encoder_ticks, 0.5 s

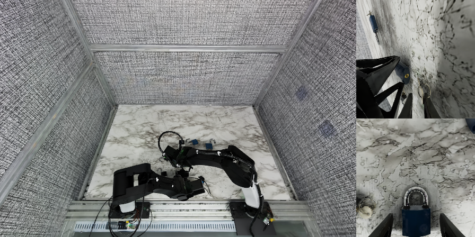R joints 62 119 82 -41 22 60, 258 40 22, 41 -2 -91, -1 -100 2, 60. L joints -78 100 43 -18 -49 20, 186 40 29, 76 0 -65, -65 2 -76, 15. Camera -119 68 887, 64 -1 -77, 0 -100 1
2751,3407,2981,1578,2296,2733,60,1165,3188,2537,1845,1496,2274,15

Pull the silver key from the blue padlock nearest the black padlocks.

2752,3394,3011,1525,2299,2732,60,1126,3171,2550,1770,1487,2217,16
